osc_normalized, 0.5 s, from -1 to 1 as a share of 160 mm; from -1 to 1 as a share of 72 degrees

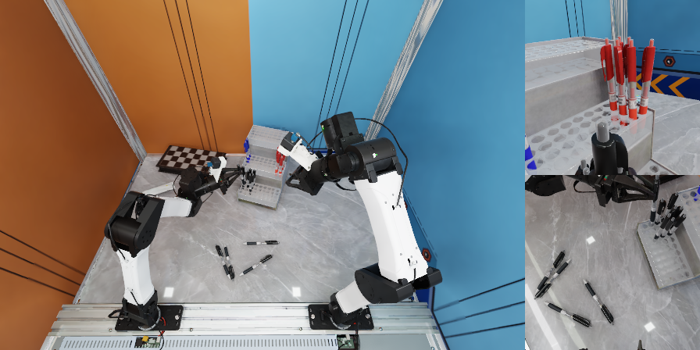R 264 -138 397, 36 56 -74, 83 -56 -3, 27. L 458 37 207, 48 -88 4, -88 -48 -4, 15. Camera -126 -55 878, 65 0 -76, 0 -100 0

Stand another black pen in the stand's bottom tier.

[0.000, 0.000, 0.000, 0.000, 0.000, 0.000, 0.42, 0.032, -0.014, -0.124, -0.003, 0.006, 0.000, 1.00]
